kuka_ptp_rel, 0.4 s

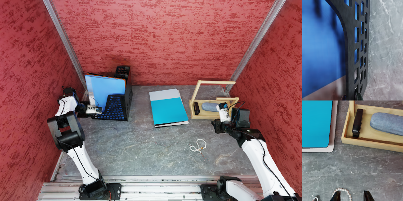R joints -4 61 51 -38 -10 -9, 308 -299 196, 67 12 -73, 16 -99 -1, 27. L joints 26 120 96 -53 21 117, 436 444 84, 34 -23 -91, -93 4 -35, 9. Camera -110 66 895, 63 -1 -78, 0 -100 2

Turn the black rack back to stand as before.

R: GRIP(26.4)
L: PTP_REL {A1 0.03, A2 -0.26, A3 -0.47, A4 0.48, A5 -0.01, A6 -0.09}
L: GRIP(2.7)
